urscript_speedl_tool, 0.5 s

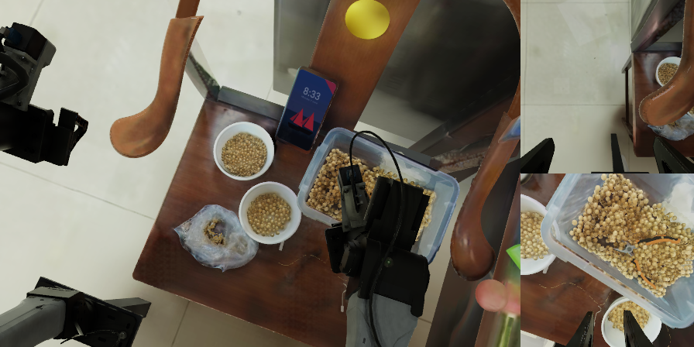R 152 727 81, 5 96 27, 98 -10 17, 28. L -282 564 221, 16 87 46, 94 0 -34, 92. Camera 871, 0 97 24, 100 0 0

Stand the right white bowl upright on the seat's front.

speedl(in_tool([-0.118, -0.026, 0.015, -0.15, 0.00, -0.05]), a=5) # right
rq_move(179) # right
speedl(in_tool([0.000, 0.000, 0.000, 0.00, 0.00, 0.00]), a=5) # left
rq_move(0) # left
